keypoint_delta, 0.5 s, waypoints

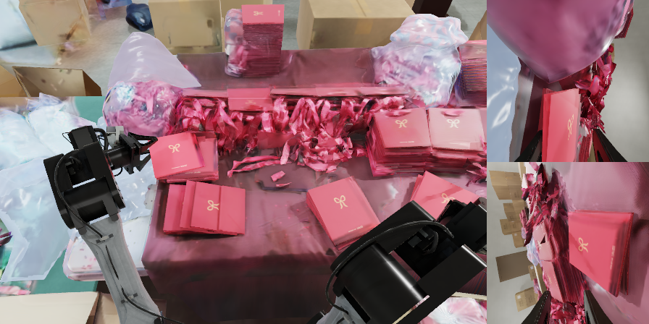R 470 618 383, 58 45 69, -29 90 -34, 34. L -266 688 657, 68 28 67, 27 -95 12, 47. Camera 749, 0 76 65, 100 0 0

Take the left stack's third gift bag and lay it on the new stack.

R501500499498497503495505499 L505467498491534494515444510
